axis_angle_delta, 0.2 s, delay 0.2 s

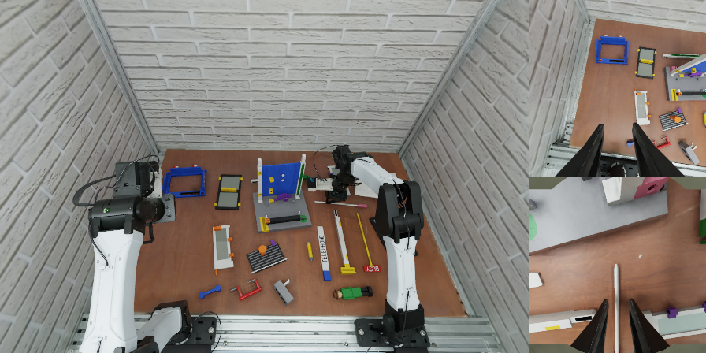R 459 -187 33, 5 20 -98, 99 -12 3, 26. L 248 338 290, 55 7 -83, 14 -99 1, 36. Camera -121 68 897, 62 0 -78, 1 -100 1

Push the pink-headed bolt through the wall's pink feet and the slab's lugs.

right position: -0.1 0.2 -1.2; rotation: -0.28 0.89 0.36 1.2; gripper: 2.6
left position: 0.0 0.0 0.0; rotation: -0.14 0.99 0.01 0.1
